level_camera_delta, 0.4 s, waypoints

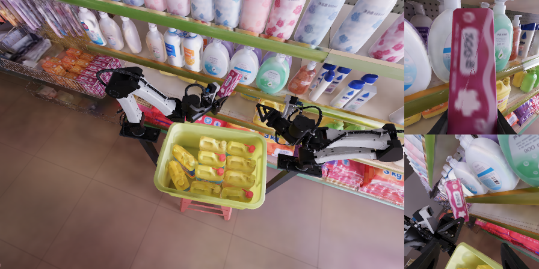R 252 660 471, -55 6 83, 60 73 34, 72. L 94 696 568, 77 0 63, 63 -2 -77, 43. Camera 1077, 0 89 46, 100 0 0

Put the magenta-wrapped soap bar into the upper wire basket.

R504506501499503498501 L423502539505474494457
